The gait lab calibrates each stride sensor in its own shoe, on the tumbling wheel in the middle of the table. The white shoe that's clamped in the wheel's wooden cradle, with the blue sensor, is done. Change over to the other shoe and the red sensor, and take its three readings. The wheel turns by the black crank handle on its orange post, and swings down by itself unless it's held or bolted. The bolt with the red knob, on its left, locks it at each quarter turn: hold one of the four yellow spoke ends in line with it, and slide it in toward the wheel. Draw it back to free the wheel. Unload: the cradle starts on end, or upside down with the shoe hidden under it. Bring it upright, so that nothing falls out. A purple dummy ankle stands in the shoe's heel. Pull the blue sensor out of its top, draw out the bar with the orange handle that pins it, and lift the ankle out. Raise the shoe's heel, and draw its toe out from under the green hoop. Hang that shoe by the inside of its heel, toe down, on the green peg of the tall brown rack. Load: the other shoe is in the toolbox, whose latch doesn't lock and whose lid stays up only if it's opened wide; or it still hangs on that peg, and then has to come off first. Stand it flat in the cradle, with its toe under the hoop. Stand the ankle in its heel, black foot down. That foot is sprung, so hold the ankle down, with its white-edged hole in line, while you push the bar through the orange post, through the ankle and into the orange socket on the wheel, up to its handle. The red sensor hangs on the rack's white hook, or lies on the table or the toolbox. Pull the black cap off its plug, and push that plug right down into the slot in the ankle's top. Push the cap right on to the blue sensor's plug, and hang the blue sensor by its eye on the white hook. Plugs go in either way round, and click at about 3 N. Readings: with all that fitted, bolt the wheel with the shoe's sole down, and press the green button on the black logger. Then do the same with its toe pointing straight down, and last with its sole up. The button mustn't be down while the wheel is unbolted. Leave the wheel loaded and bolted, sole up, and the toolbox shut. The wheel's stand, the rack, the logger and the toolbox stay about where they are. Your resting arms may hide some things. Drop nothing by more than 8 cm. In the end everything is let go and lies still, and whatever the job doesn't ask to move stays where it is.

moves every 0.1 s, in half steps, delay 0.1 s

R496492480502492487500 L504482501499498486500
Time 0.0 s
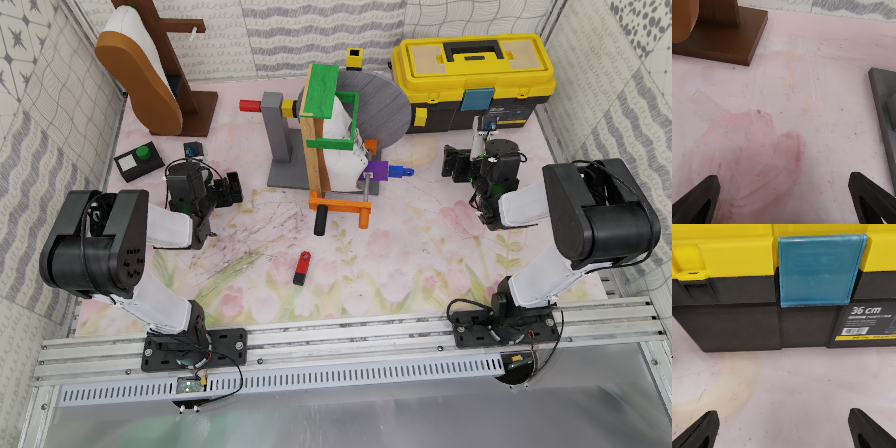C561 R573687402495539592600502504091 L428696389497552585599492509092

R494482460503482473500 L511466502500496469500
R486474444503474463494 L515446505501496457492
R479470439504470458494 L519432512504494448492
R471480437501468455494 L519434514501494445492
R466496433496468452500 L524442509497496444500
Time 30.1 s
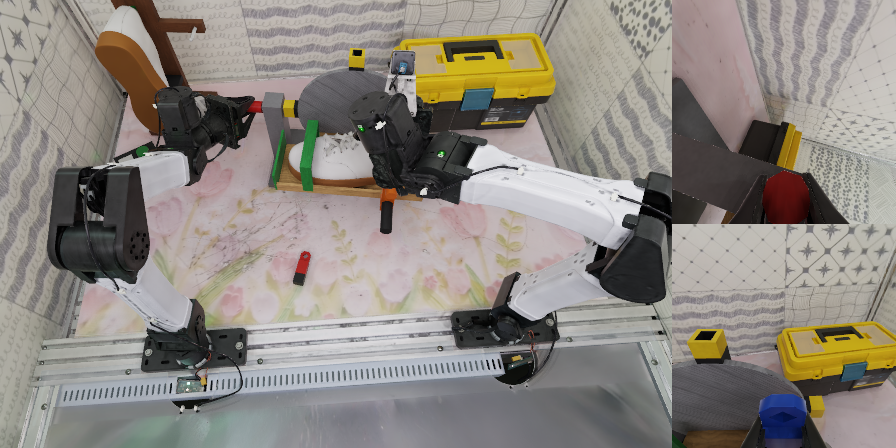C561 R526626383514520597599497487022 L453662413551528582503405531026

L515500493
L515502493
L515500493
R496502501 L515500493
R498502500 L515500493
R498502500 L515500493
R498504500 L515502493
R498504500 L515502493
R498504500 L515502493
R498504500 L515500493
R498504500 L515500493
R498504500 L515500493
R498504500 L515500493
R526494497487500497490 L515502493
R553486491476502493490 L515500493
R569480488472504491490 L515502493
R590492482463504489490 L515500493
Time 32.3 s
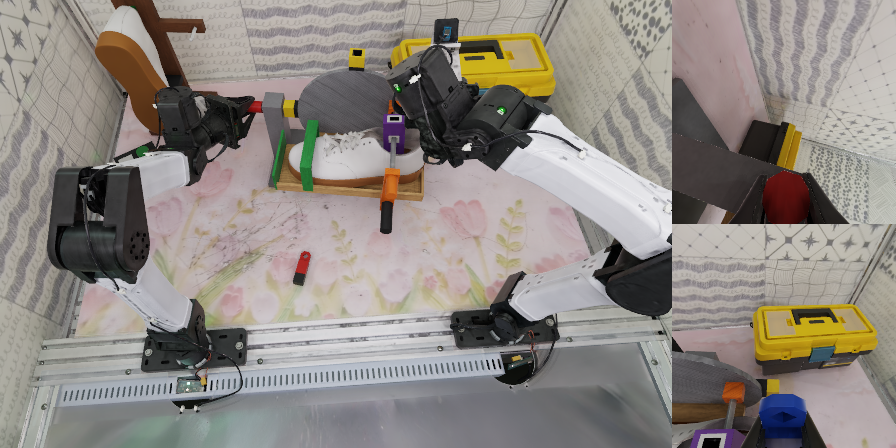C561 R543622380516544589599487488022 L453662413551528582503405531026

R565544468460498492490 L515500493500502500514
R566552462456494493490 L517500492498504498514
R555544468462496493490 L517500492498504498512
R556550466460494494490 L504498497498500500522
R552560463456492495490 L492498500498498500521
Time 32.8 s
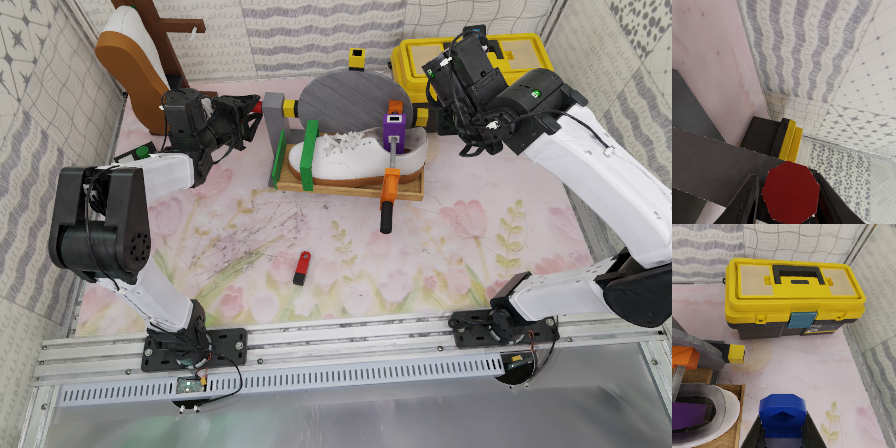C561 R555629377519562576598482491022 L457663412552527581503405530044

R544552467462492495490 L492498500498498500511
R545564462460492496490 L492498500
R542580457454490495490 L492498500
R539574461458492496490 L494496499
R536578458456492497490 L496494501
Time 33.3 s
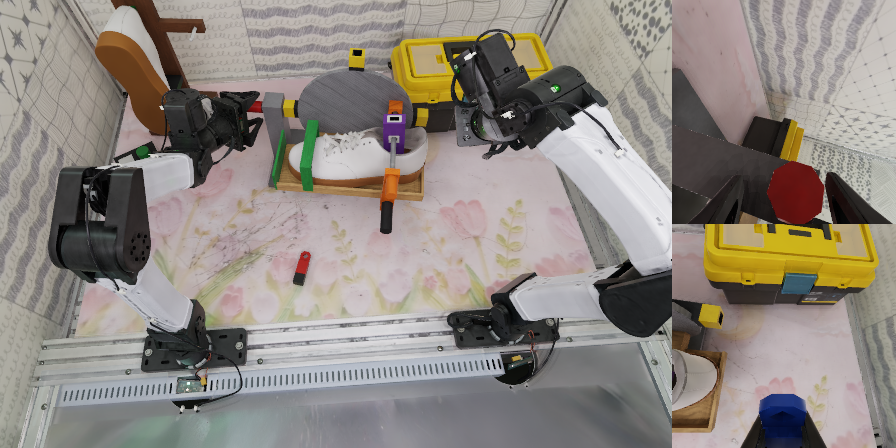C561 R564638373517577561598480498022 L456663412551528581503405531059

R534582454455490499490 L498494500
R530576457459492500490
R527578454457492501490 L480490480
R523582452456492503490 L463482459
R521578455460492502490 L459480451
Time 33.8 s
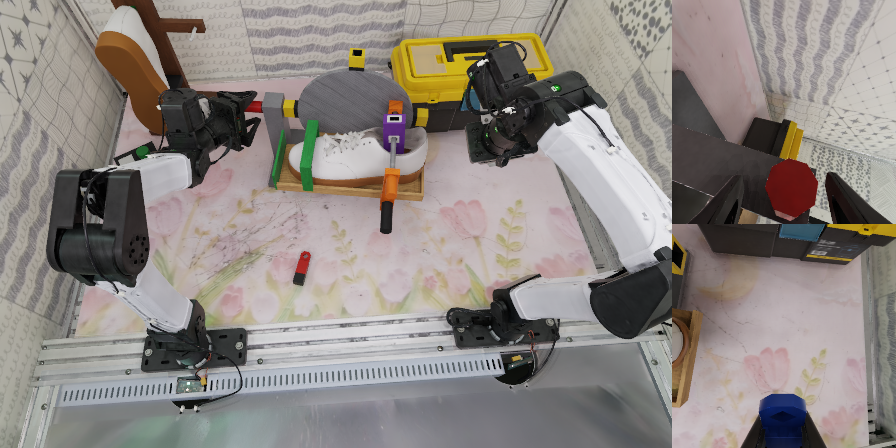C561 R569650369516588544598480505022 L454662410550528582502405531059

R521584451455494501490 L484476440503508504500
R516590450454492503490 L509476435501514506500
R515582452456494503490 L518486439499516506500
R512582451456494505490 L533482442500516510500
R508576451458494504490 L545484442500518512500
